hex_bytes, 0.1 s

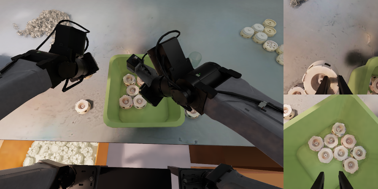R 13 412 226, -39 82 42, 62 -10 78, 26. L -215 432 327, -11 79 60, 90 -17 39, 20. Camera 578, -1 90 43, 100 1 0

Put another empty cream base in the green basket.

74993E79775A7F49C1B947969277547348108A1EBD
